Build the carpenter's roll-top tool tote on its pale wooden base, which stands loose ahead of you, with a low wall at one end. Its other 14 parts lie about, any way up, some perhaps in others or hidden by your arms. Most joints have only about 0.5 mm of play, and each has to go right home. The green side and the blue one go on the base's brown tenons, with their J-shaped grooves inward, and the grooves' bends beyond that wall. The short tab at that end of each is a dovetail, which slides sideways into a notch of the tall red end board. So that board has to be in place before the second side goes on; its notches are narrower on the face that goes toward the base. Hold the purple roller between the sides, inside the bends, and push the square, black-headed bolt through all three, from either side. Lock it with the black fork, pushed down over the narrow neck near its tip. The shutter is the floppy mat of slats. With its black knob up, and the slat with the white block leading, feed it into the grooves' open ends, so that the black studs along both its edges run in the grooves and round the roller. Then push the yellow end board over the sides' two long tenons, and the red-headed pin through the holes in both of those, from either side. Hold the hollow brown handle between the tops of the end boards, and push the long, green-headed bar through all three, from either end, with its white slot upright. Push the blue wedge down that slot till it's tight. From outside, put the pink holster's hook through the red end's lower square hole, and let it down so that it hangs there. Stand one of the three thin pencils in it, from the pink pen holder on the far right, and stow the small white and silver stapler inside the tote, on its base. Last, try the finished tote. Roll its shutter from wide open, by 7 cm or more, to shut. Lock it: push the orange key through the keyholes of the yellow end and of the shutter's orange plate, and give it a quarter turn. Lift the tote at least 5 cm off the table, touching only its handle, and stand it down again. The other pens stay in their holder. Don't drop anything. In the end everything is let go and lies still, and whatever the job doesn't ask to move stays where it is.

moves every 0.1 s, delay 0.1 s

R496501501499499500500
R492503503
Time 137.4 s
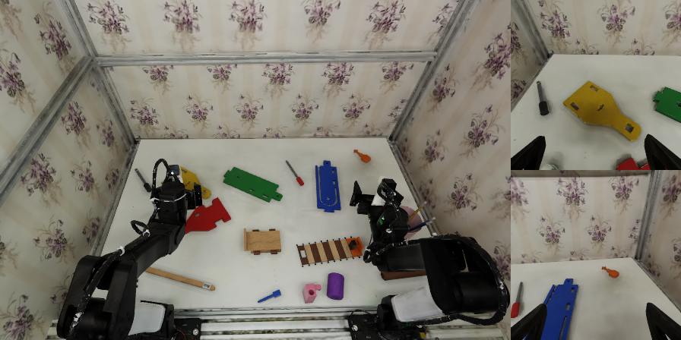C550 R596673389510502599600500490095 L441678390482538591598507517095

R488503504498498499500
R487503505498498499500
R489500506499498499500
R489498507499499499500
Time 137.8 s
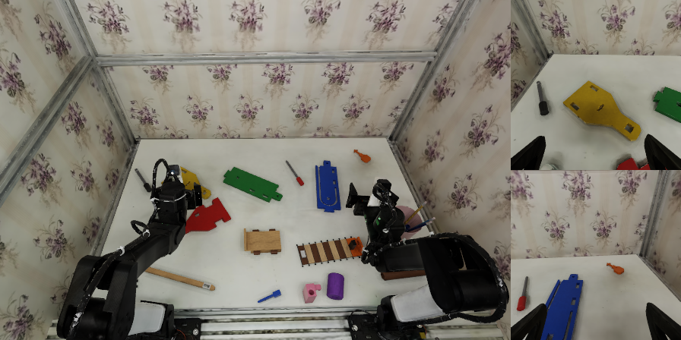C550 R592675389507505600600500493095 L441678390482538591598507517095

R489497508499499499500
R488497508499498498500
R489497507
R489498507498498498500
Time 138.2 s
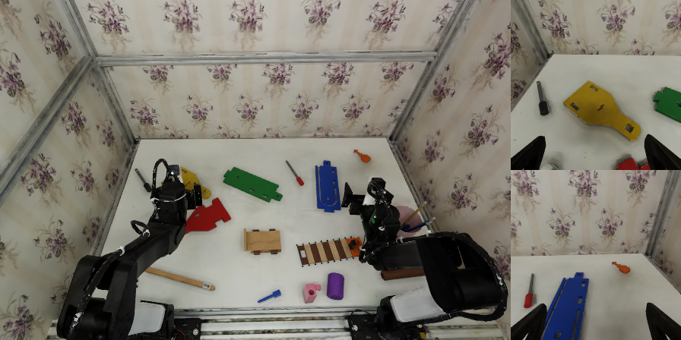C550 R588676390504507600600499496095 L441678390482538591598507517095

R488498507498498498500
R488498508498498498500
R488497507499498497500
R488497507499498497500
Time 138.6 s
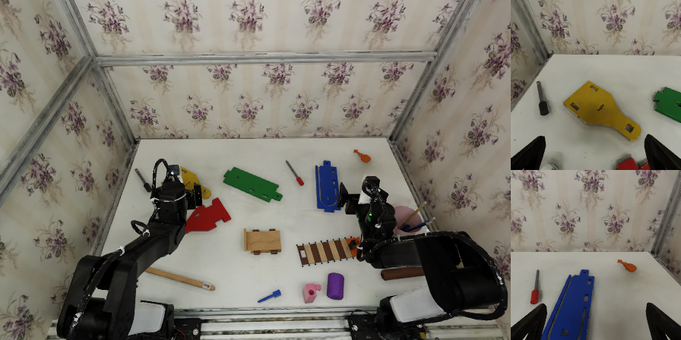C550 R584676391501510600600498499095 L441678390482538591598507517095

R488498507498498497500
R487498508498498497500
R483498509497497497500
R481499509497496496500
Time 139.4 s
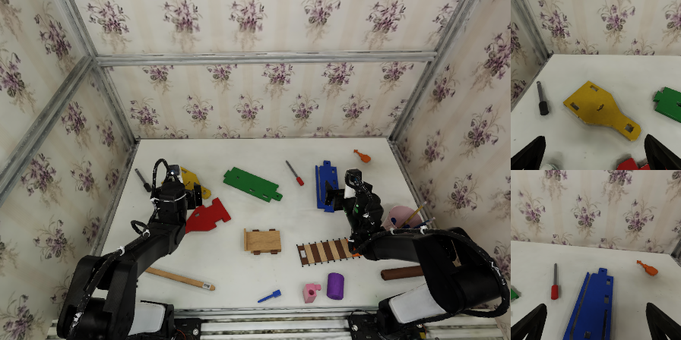C550 R572676395491517598599493510095 L441678390482538591598507517095

R462510512488489492500
R461511511487488492500
R459510511486487492500
R461508510488487493500
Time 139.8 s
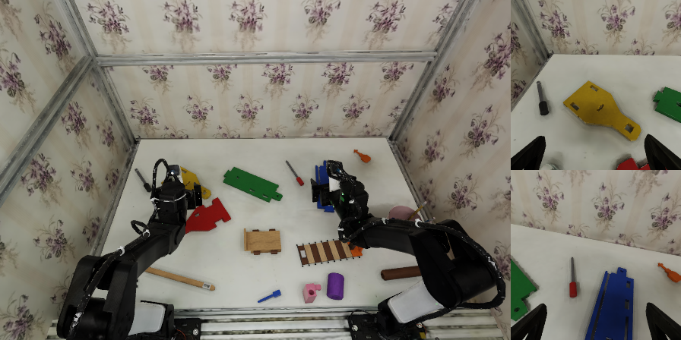C550 R559678400482530594597488522095 L441678390482538591598507517095

R459509509487486492500
R458512508486485492500
R462510507488486493500
R460510507487485492500
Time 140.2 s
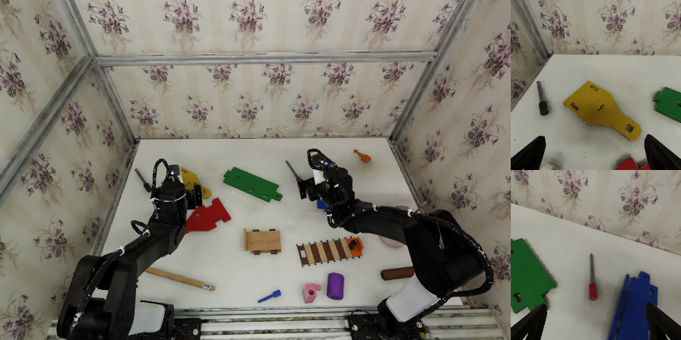C550 R547679404473541587592486536095 L441678390482538591598507517095

R459511506486484492500
R464509505488485493500
R462510503487484493500
R460513503485483491500
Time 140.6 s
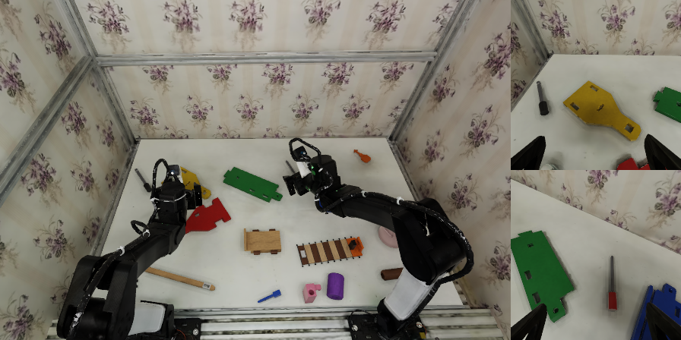C550 R536681408465552578586485549095 L441678390482538591598507517095

R466511503488485493500
R464512501487484493500
R463515499484483492500
R459515503483481491500
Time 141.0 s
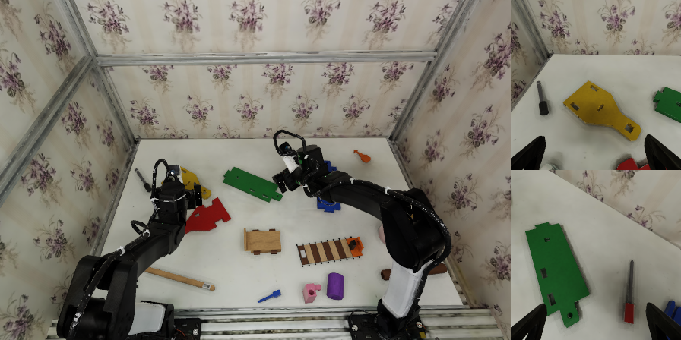C550 R526683411460563566578486561095 L441678390482538591598507517095

R457516501483480491500
R464520496483481491500
R468523493483482491500
R473524491483483491500
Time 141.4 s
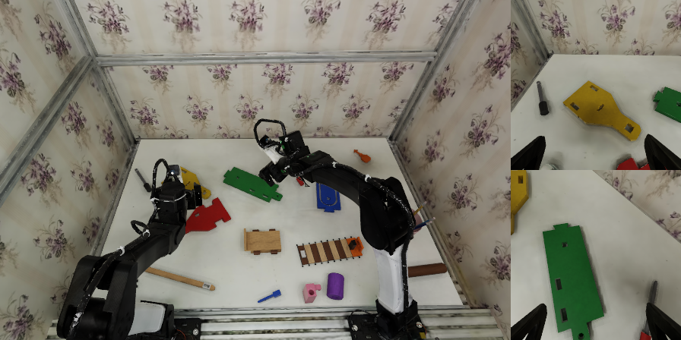C550 R513685416455573551566489574095 L441678390482538591598507517095

R476524491484484492500
R479525490484484492500
R483525488485486493500
R488522486487488494500
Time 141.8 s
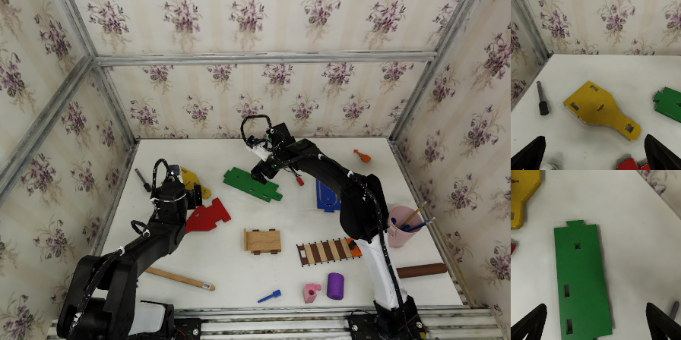C550 R506689418455580539557493582095 L441678390482538591598507517095

R492521484489491495500
R493518486492493497500
R493516489494494498500
R492515491495494499500
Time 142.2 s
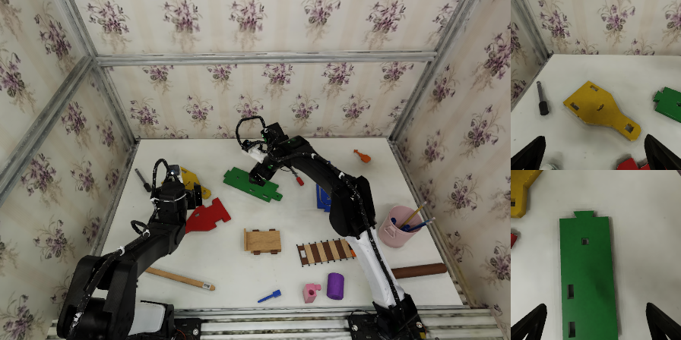C550 R505694417456585530552496585095 L441678390482538591598507517095

R491513493496495500500
R491512494496495500500
R491512494496495500500
R492509494496495501500
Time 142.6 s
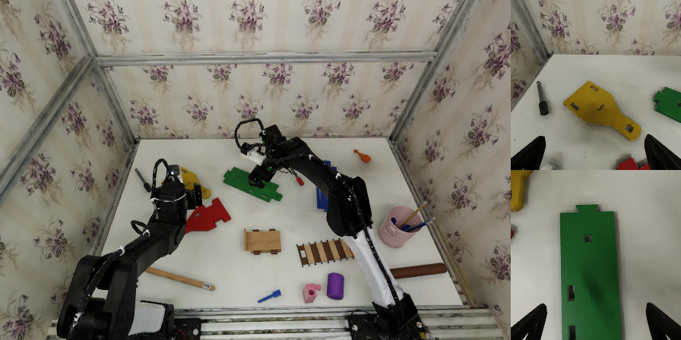C550 R504698417457586528550497586095 L441678390482538591598507517095

R494507493496496501500
R494505492497496501500
R494503494498497501500
R494503494498497501500
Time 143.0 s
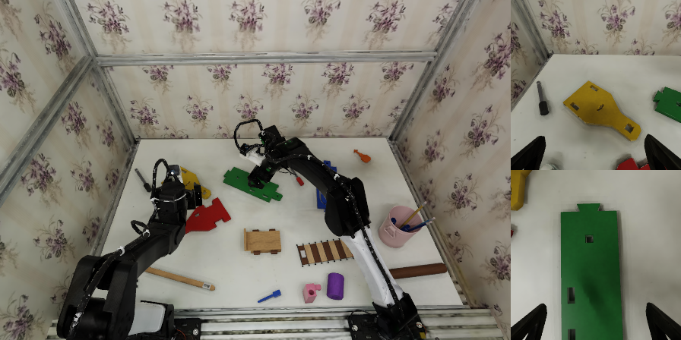C550 R504699417457586526549498587095 L441678390482538591598507517095

R494503494498497501500
R495503495498497500500
R496503496
R499503497
R501502498
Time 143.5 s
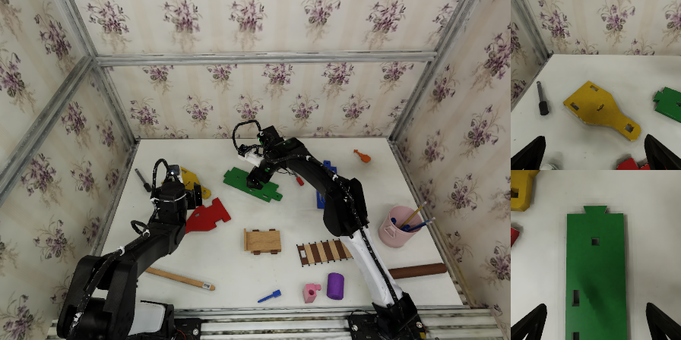C550 R502699416456586524547500588095 L441678390482538591598507517095

R501501499
hold
hold
hold
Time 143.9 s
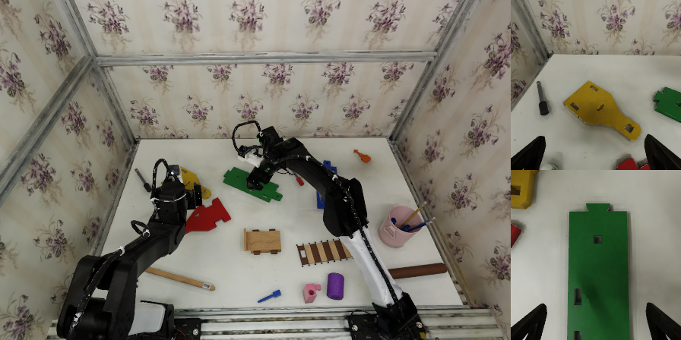C550 R502700415456587523547500588095 L441678390482538591598507517095

hold
R499509503
R496518506500501501500
R494524507
R492527508
R492524507
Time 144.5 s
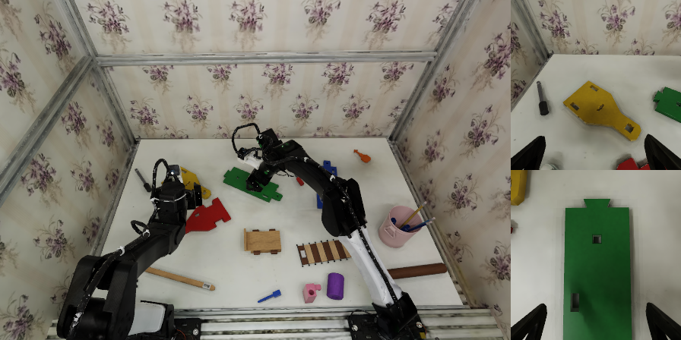C550 R502704416456587522547501588095 L441678390482538591598507517095

R491520507
R490513507
R490510507502501502500
R492504507502501502500
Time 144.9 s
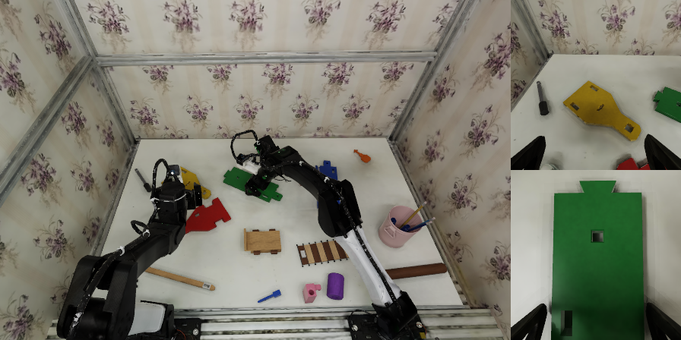C550 R500712417457588521546501589095 L441678390482538591598507517095

R494500506502502502500
R497500504
R498500503
R498500503
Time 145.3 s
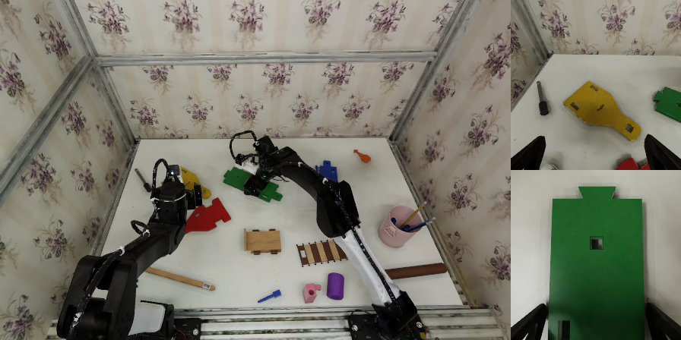C550 R499712418456587522546501589095 L441678390482538591598507517095

R498500502
R498501501
hold
R500501500500500500476
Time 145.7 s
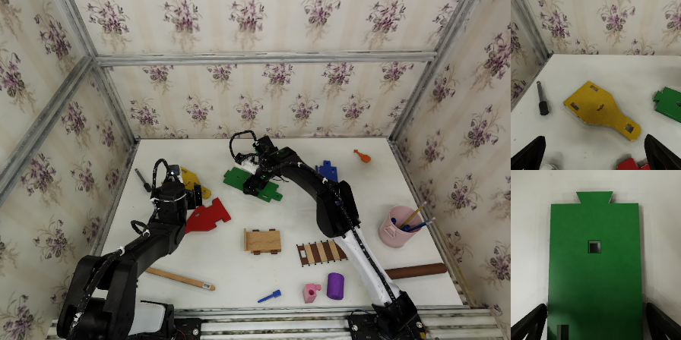C550 R498712418455586523547501588095 L441678390482538591598507517095

R501500500500500500476
R502500500500500499487
R502501500500500499488
R502501499500500499488
R502501500
hold
R503493498
R504485497
R505478496
R506470495
R506471495
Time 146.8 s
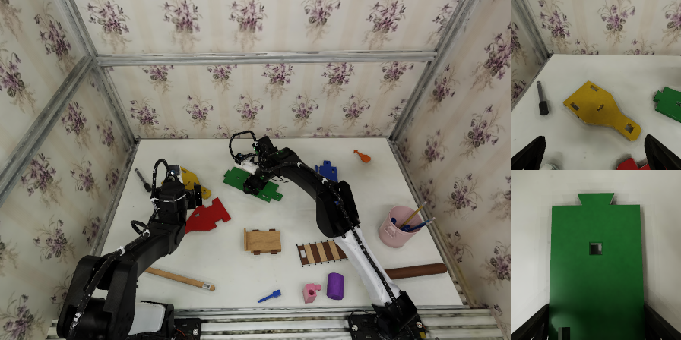C550 R498712418455586523547501588084 L441678390482538591598507517095

R505470496
R504472497
R503473499
R502473500
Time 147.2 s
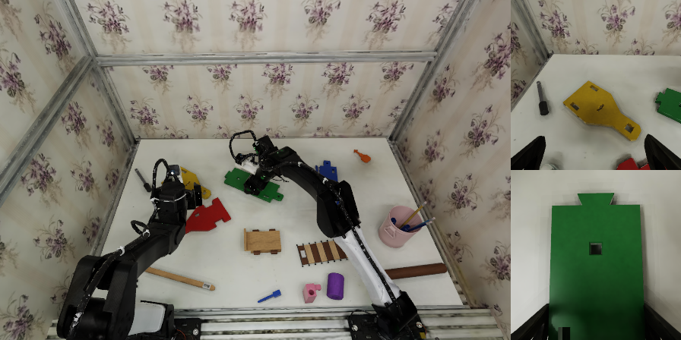C550 R499712417456587522547502588084 L441678390482538591598507517095

R502473500
R501474501
R499476504504500503490
R496479506505500504490
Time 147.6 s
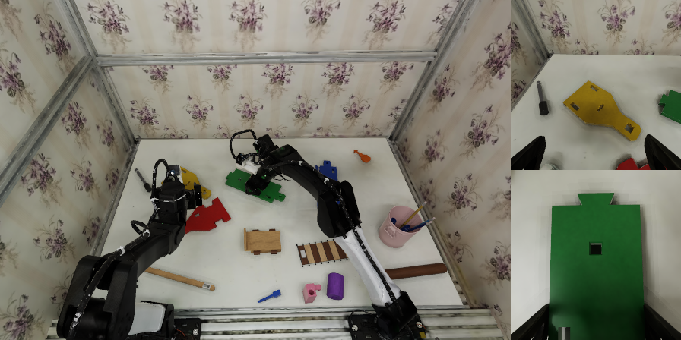C550 R500710415458589520548503588084 L441678390482538591598507517095

R495485507505500504490
R495495505503499502490
R497505504
R498508502
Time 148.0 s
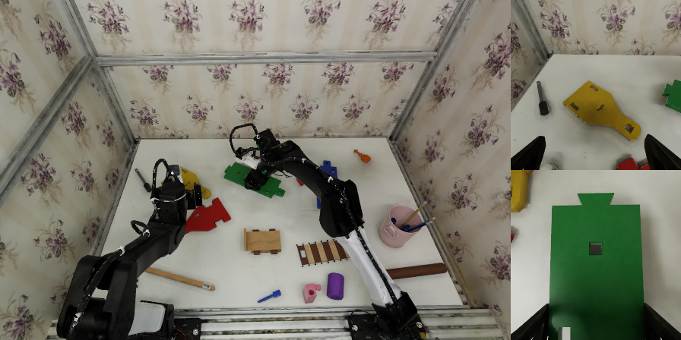C550 R499703417455586524548500588084 L441678390482538591598507517095

R499510501
R499511500
R500512500
R500512500
R500511499
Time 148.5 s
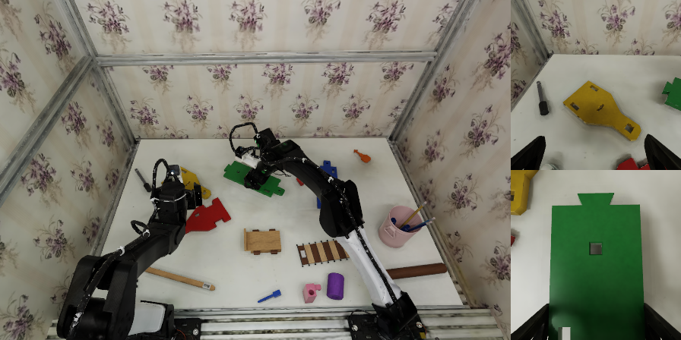C550 R499702417455586525547500588084 L441678390482538591598507517095

R500509499
R499504499
hold
hold
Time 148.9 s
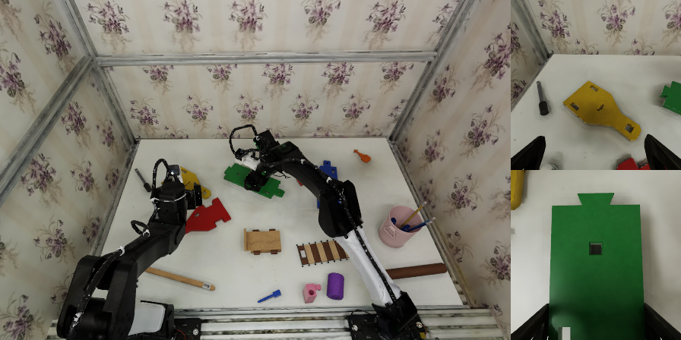C550 R499705417456587523547500588084 L441678390482538591598507517095

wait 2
R500487499502499501490
R500476499503498502490
R500467496508496503490
R500456492512493505490
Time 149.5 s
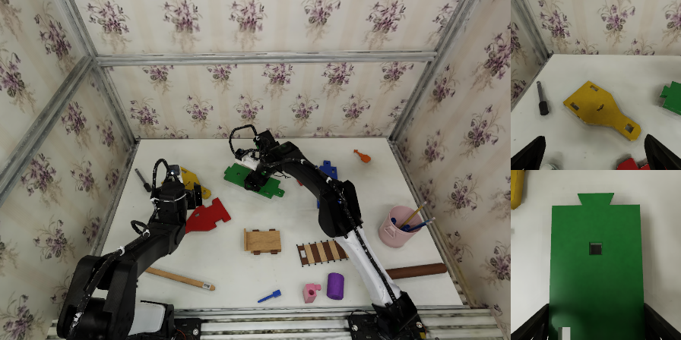C550 R499705417456586524546499589084 L441678390482538591598507517095

R500448488516491507490
R497438491521490510490
R494437491525488512490 L503496496498503500460
R493444488527487512490 L506493493496505500460
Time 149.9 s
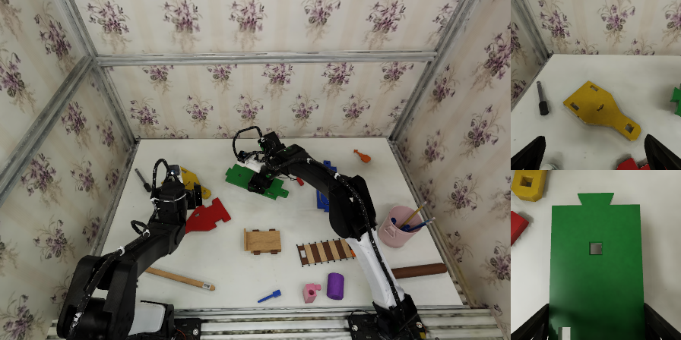C550 R502697412451582529539491592084 L441678390482539590598507517075

R492452484527486512490 L509487489492510499460
R491456481528486512490 L511479487490514499472
R491458480529485513490 L512477486487518499481
R491457479530485513490 L512482483484519499495
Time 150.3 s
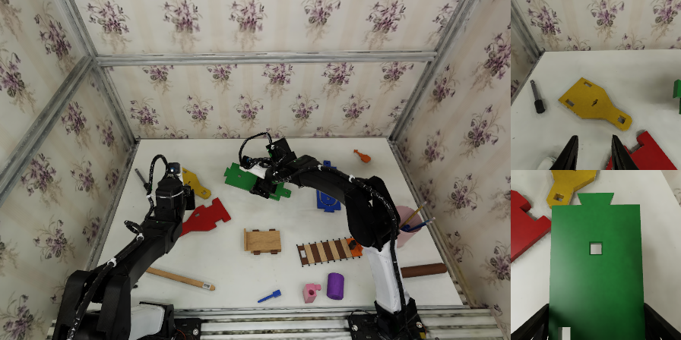C550 R502693405442573536529478593084 L443673388490544589600506508030

R492457478531485514490 L515490480480521499500
R492458477532485514490 L519495478478523499500
R493461474531485514490 L522495476477524499500
R493462473531485514490 L524495476478524498500
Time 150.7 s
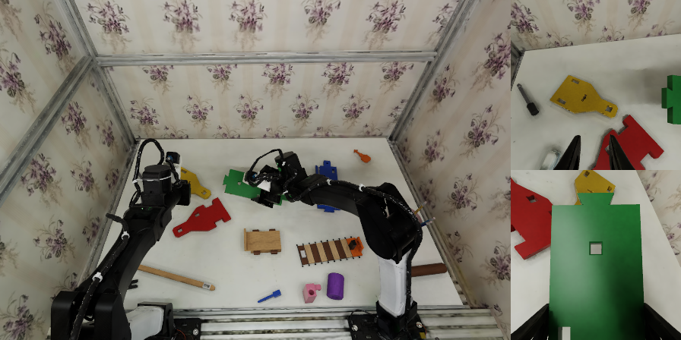C550 R502690395430558541517458589084 L447665384508558581599504487027

R493464471531485515490 L528498476477524498500
R494465469532485515490 L530501475476524498500
R495467466532485515490 L532501474476523498500
R495467464532485515490 L534498473477523498500
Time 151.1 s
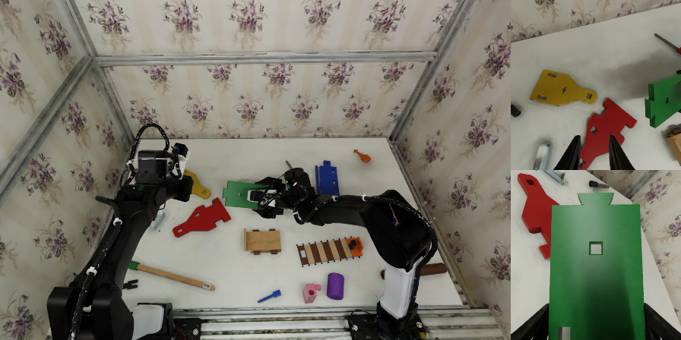C550 R502691385420543541509441580084 L454661381524571566594498467027

R496467463531486515490 L538498472478523498500
R497467461531486515490 L542498472478523497500
R498465463528488514490 L544500472478523497500
R499465465526490513490 L545501473477522497500
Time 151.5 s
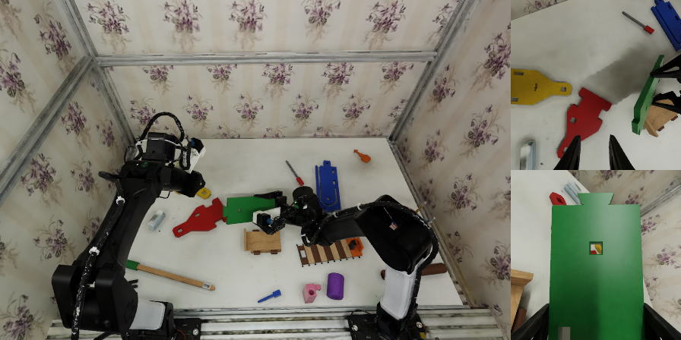C550 R502691374411528536504425567084 L465658377537581545585489449027

R499466477520493511490 L547504474478522497500
R500469487514496509490 L548505474478521497500
R501473494510499507490 L535505476482516497500
R503478496507500505490 L531507478484513498500
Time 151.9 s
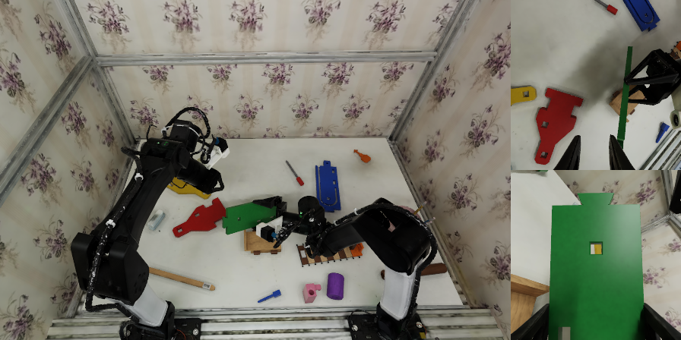C550 R501687369408519533504418558084 L478658374545586525575479437027

R503482496505500504490 L528507480486511498500
R503484495504500504490 L528507484488511498500
R503486496504500504490 L526507486489510497500
R502491498502501502490 L519508488491507498500
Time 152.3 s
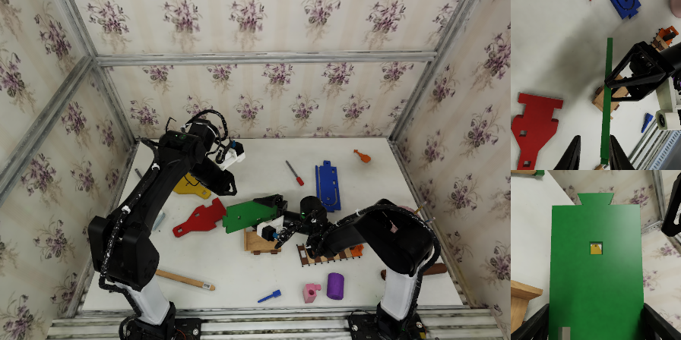C550 R501683368407514534507416553084 L488661371547588509567471432027

R501497499 L514508489492505498500
L513507490494505498500
R500502500 L511507491494504498500
R500503501 L511508492494503498500
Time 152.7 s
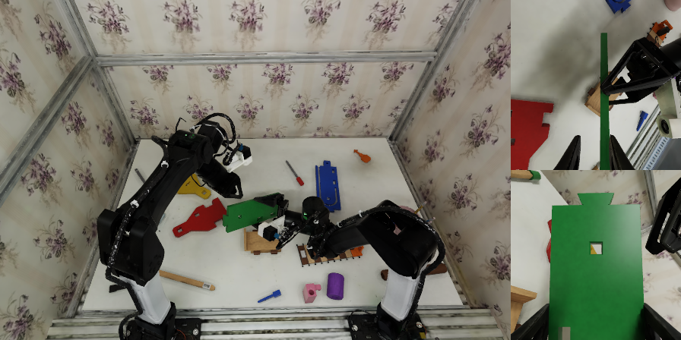C550 R501682368407512534508415552084 L491663370548588505565469430027

R501503501 L511509493495503498500
R501503502 L511510494495503498500
R501503501 L510509494495503498500
R500502501 L507509494495502498500
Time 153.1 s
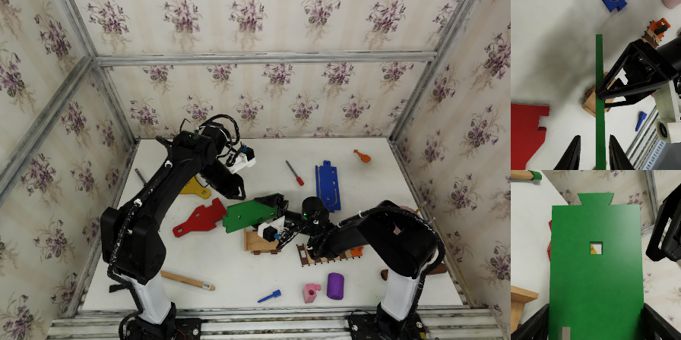C550 R501682368407512534508415552084 L492664370548587504563468429027

R500502501 L505508494495502498500
L505506494495501499500
L504505494495501499500
L504505494495501499500
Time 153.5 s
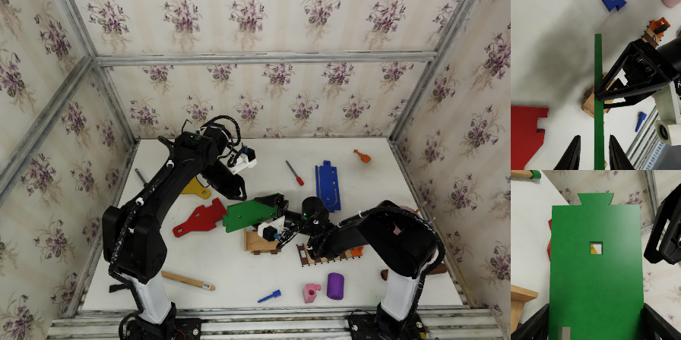C550 R502682368407513534508415553084 L493665370549587502563467429027

L503504494496501499500
L502502494497501499500
L501501495
L500501496
